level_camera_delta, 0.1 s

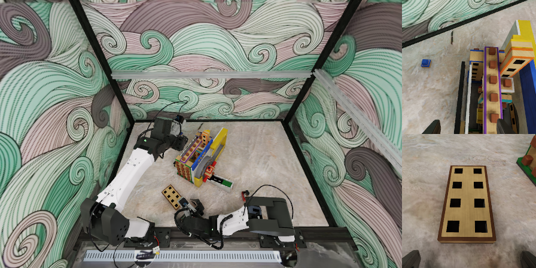R -93 849 238, -59 51 62, 72 -2 69, 95. L -101 608 490, 36 66 66, 89 -1 -46, 52. Camera 876, -1 76 65, 100 1 0

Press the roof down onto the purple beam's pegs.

R485503511500499502501 L500500500500500500501
